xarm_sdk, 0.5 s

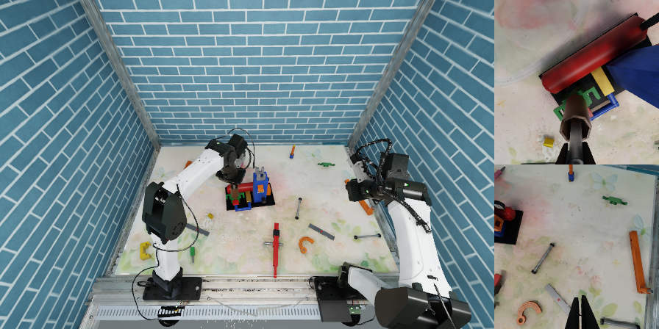R 275 -323 257, 60 14 -79, 23 -97 0, 0. L 366 94 168, 23 -8 -97, -39 -92 -1, 11. Camera -123 35 861, 64 0 -77, 0 -100 -1
right.set_servo_cartesian([275.2, -322.8, 256.8, 179.7, -37.8, 13.4])
right.set_gripper_position(0)
left.set_servo_cartesian([365.8, 93.9, 168.1, -179.4, -14.0, -23.0])
left.set_gripper_position(104)

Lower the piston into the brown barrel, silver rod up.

right.set_servo_cartesian([275.5, -322.7, 256.8, 179.8, -37.8, 13.4])
left.set_servo_cartesian([367.0, 94.7, 155.7, -179.4, -14.4, -22.8])
left.set_gripper_position(0)
